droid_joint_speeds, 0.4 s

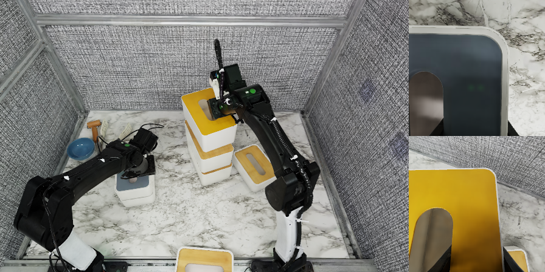R joints 25 115 130 -63 1 1, 470 -95 296, 62 25 -75, 38 -93 0, 47. L joints -26 94 68 -47 -12 -34, 333 181 102, 35 6 -93, 17 -98 0, 48. Camera -137 -43 881, 63 -1 -77, 0 -100 1

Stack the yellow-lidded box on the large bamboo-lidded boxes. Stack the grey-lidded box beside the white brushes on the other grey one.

[0.00, -0.03, -0.21, 0.10, 0.01, 0.01, 0.70, 0.00, 0.00, 0.01, -0.01, 0.00, 0.00, 0.70]
